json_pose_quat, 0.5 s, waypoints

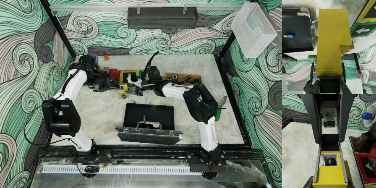R 351 127 148, -5 97 -24, 99 8 11, 34. L 343 183 189, 14 -71 -69, 99 7 13, 25. Camera -136 26 888, 52 2 -85, 1 -100 -2
{"right": {"position": [0.351, 0.127, 0.148], "rotation": [0.423, -0.508, -0.600, -0.450], "gripper": 0.034}, "left": {"position": [0.343, 0.183, 0.189], "rotation": [0.328, 0.645, 0.653, -0.222], "gripper": 0.025}}

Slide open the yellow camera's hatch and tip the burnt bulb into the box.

{"right": {"position": [0.351, 0.124, 0.151], "rotation": [0.419, -0.507, -0.602, -0.453], "gripper": 0.018}, "left": {"position": [0.344, 0.182, 0.191], "rotation": [0.329, 0.646, 0.652, -0.223], "gripper": 0.000}}
